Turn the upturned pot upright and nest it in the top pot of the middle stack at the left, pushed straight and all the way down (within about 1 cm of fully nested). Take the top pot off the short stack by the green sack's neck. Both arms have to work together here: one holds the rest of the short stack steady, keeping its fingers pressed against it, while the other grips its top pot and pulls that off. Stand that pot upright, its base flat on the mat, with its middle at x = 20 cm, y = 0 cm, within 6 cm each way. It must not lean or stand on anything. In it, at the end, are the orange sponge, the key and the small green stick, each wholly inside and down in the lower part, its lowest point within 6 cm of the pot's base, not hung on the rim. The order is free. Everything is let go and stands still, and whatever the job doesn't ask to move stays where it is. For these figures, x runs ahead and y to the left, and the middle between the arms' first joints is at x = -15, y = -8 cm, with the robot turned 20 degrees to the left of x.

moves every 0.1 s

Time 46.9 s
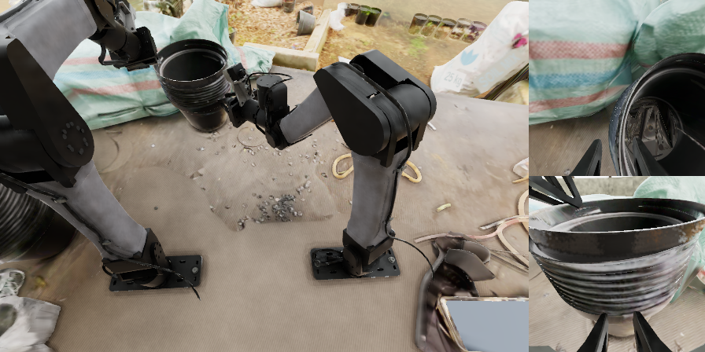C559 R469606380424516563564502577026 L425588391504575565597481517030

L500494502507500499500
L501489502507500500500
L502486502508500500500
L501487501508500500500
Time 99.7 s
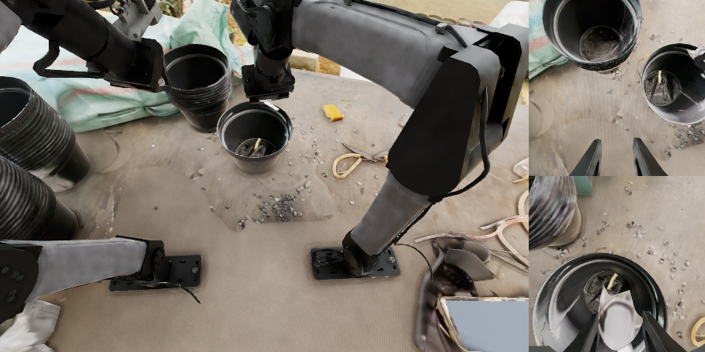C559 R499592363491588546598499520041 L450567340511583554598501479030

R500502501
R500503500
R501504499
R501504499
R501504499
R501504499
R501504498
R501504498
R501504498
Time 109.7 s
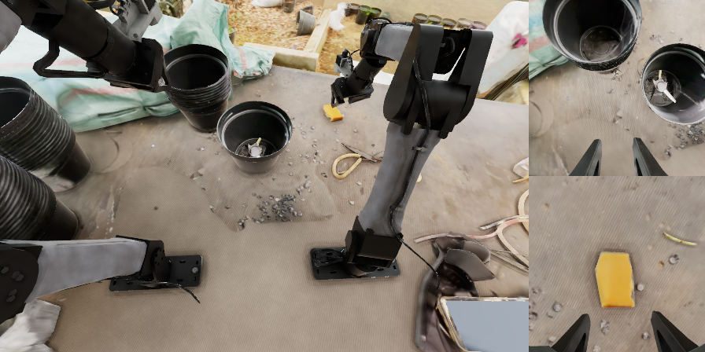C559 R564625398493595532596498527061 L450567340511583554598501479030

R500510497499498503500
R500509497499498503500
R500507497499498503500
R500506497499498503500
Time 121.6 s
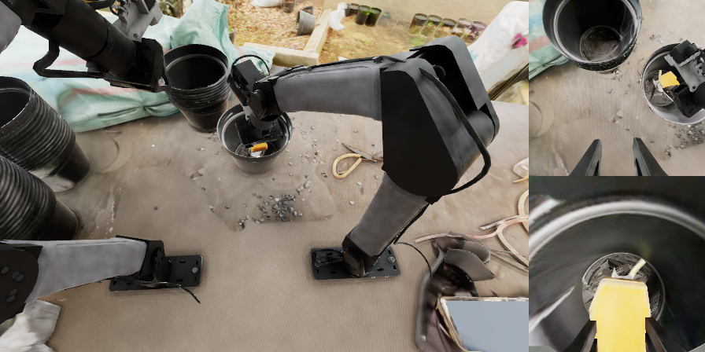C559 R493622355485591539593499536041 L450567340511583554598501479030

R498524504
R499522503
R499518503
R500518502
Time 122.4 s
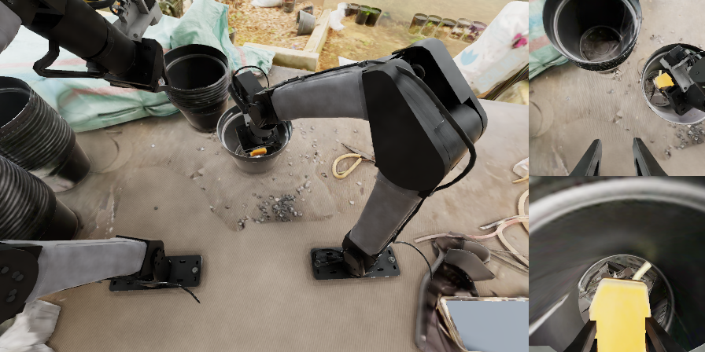C559 R492628355485590540593500536041 L450567340511583554598501479030

R501515500497499498490
R501513500497499498490
R501513500497499498490
R502513500497499498490
R502513500497499498490
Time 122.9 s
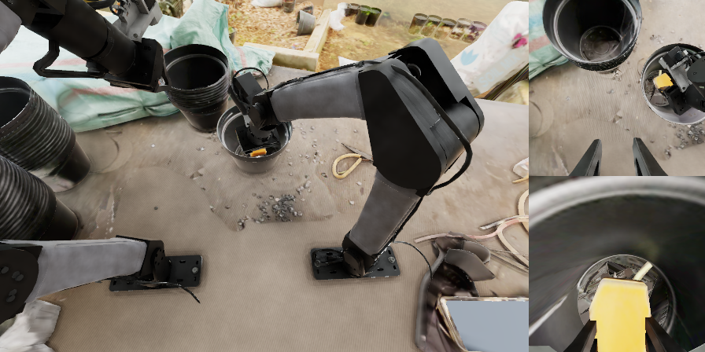C559 R492629355485591539593499536041 L450567340511583554598501479030

R501511500
R500506500
R499502500
hold
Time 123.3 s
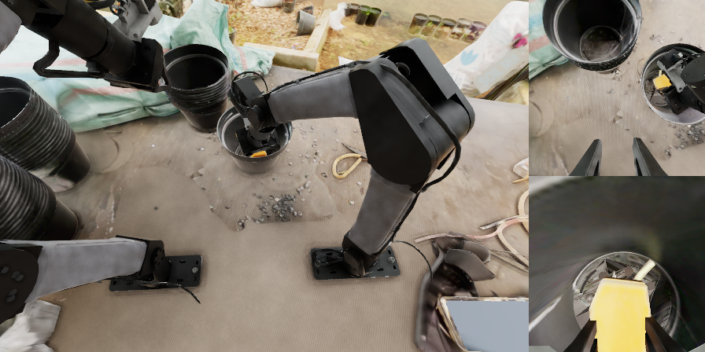C559 R492631355487592538593499537041 L450567340511583554598501479030

hold
R499499500500500501521
R499500500500500501521
R500500500500500501519
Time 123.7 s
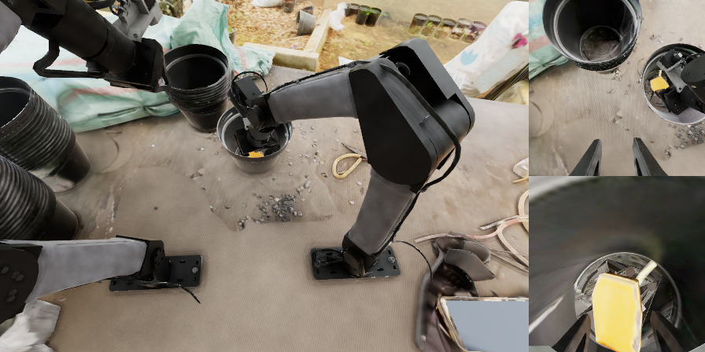C559 R492631355486592538593499537060 L450567340511583554598501479030

hold
hold
hold
R502499499
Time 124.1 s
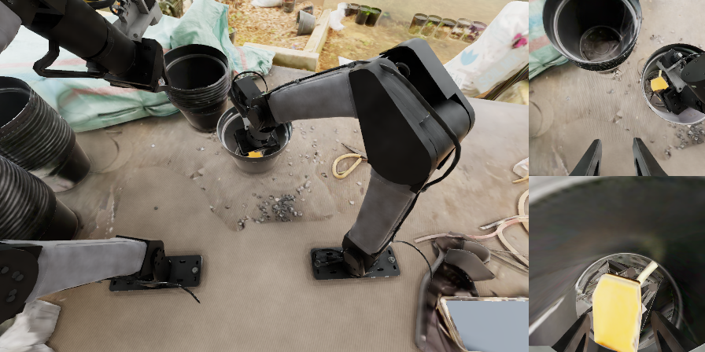C559 R492631355485592538593500537061 L450567340511583554598501479030

R501498499
R501486500
R501474500
R500452500
R499430501
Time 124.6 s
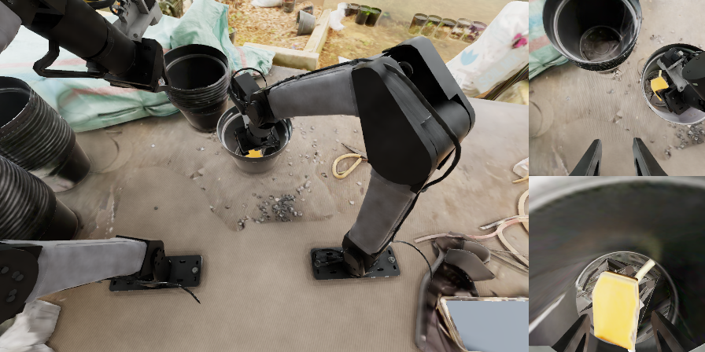C559 R492627356486592536593499537061 L450567340511583554598501479030

R500414500
R504412494
R514420482
R521428472496500496500
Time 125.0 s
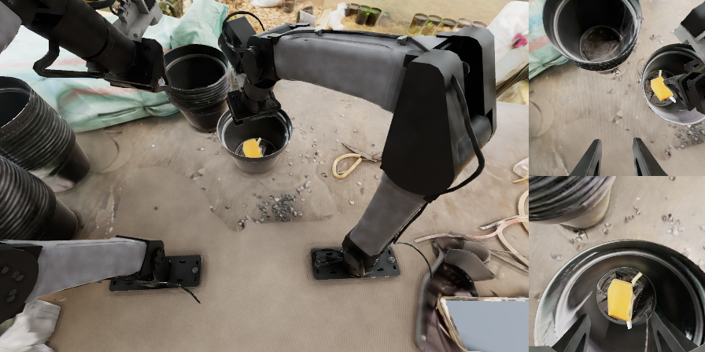C559 R490602358483590541593501537061 L450567340511583554598501479030

R531436459496500496500
R536440451496501497500
R537452451497501497500
R532461457498501498500
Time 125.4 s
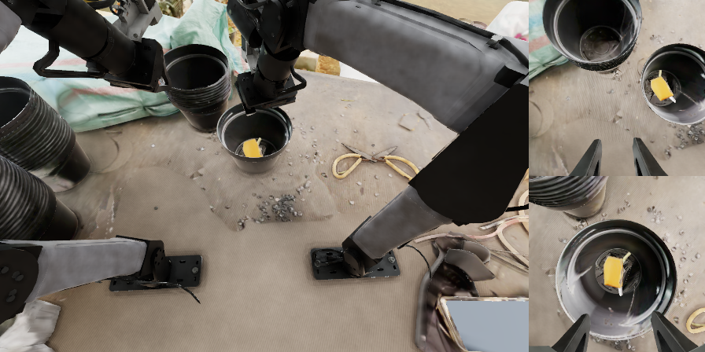C559 R498587348484591539593500538061 L450567340511583554598501479030

R522476470498501498500
R513485480
R508489487
R505489490
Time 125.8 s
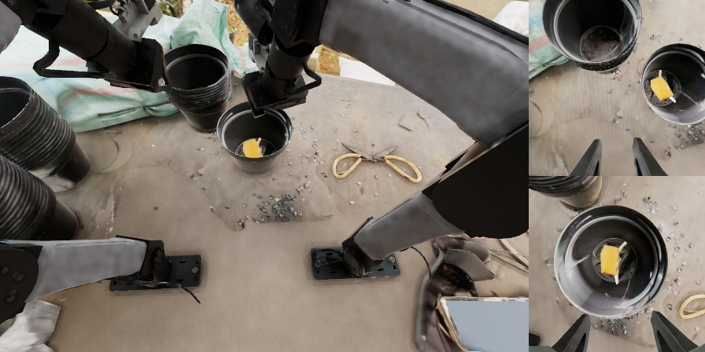C559 R501585344486592537593499538061 L450567340511583554598501479030

R504488491
R504488492
R503488494
R503489496
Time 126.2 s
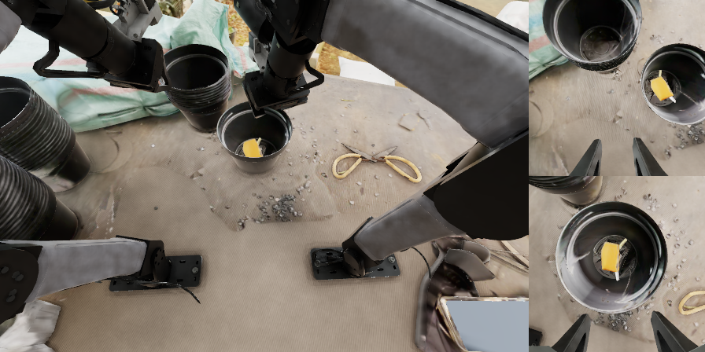C559 R502583342485592536593500538061 L450567340511583554598501479030

R503493498
R502497500
hold
R501501502
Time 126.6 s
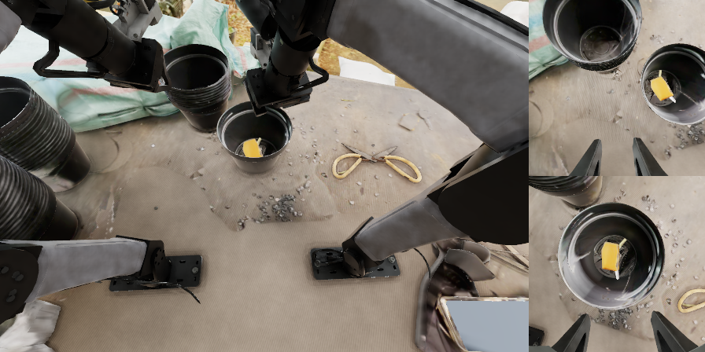C559 R502582342485592537593500537061 L450567340511583554598501479030

hold
hold
hold
hold
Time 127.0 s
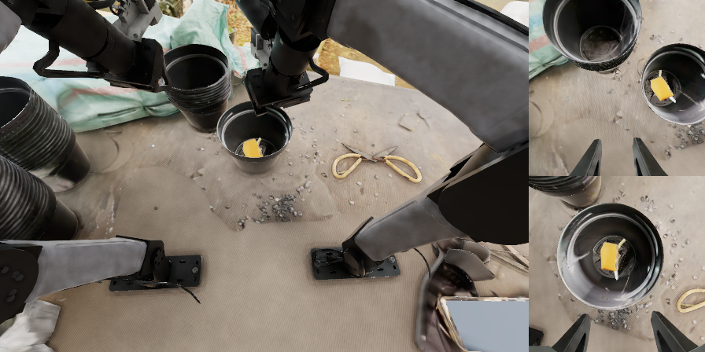C559 R503582342486592538593499537061 L450567340511583554598501479030

hold
hold
hold
hold
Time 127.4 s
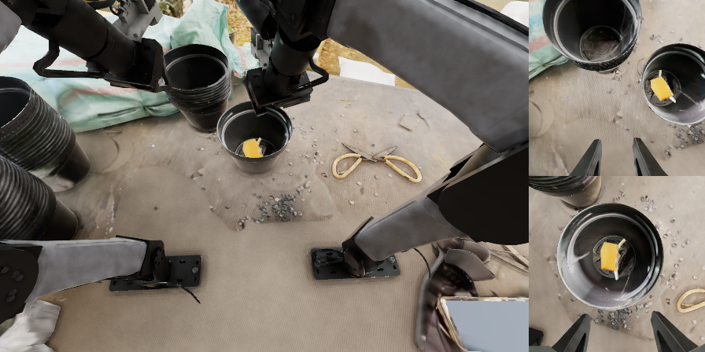C559 R503582342486592538593499537061 L450567340511583554598501479030

hold
hold
hold
hold
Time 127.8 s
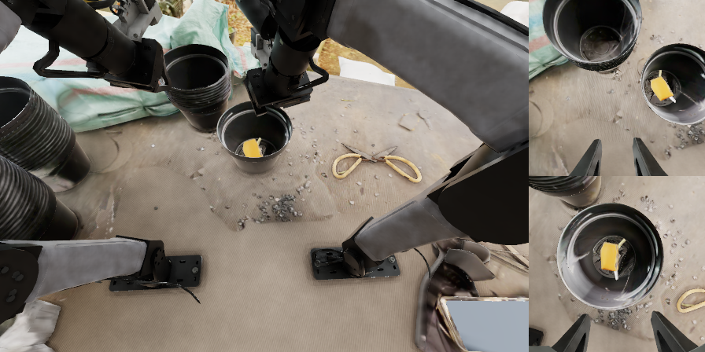C559 R503582342486592538593499537061 L450567340511583554598501479030

hold
hold
hold
hold
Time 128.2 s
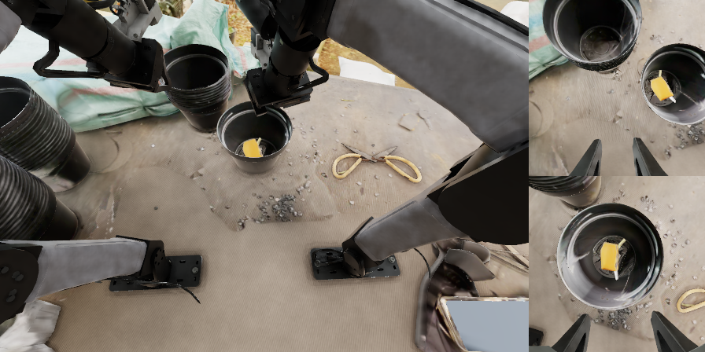C559 R503582342486592538593499537061 L450567340511583554598501479030

done
